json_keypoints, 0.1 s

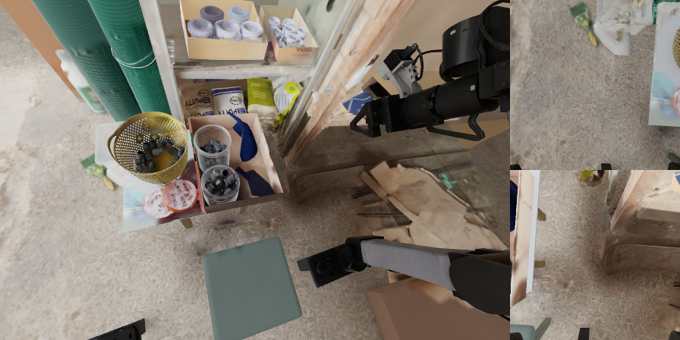R 272 -369 308, 47 -1 -88, 0 -100 1, 92. L 274 378 311, 48 2 -88, 3 -100 -1, 92. Camera 79 27 623, 38 -27 -88, -31 -94 16
{"right": {"points": [215.7, -368.3, 414.6, 271.9, -313.1, 308.2, 271.5, -425.1, 308.8]}, "left": {"points": [217.1, 375.6, 416.6, 275.8, 322.0, 310.7, 272.7, 433.9, 311.5]}}

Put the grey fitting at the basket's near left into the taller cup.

{"left": {"points": [221.6, 370.9, 414.4, 278.5, 336.9, 308.1, 277.5, 408.5, 308.9]}}
